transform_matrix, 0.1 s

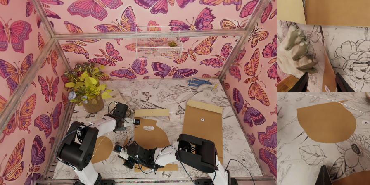R 152 187 16, 24 77 -59, 96 -29 0, 0. L 355 188 42, 48 -1 -88, -88 2 -48, 49. Camera -111 69 904, 63 1 -78, -1 -100 -2
right matrix: 0.173 0.956 0.238 0.152 0.565 -0.294 0.771 0.187 0.807 0.001 -0.590 0.016; gripper: 0.000
left matrix: -0.021 -0.876 0.482 0.355 -1.000 0.019 -0.009 0.188 -0.001 -0.482 -0.876 0.042; gripper: 0.049

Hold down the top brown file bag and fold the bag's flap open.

right matrix: 0.180 0.956 0.232 0.150 0.587 -0.294 0.754 0.181 0.789 0.001 -0.614 0.007
left matrix: -0.021 -0.893 0.450 0.348 -1.000 0.027 0.007 0.193 -0.019 -0.450 -0.893 0.027; gripper: 0.050
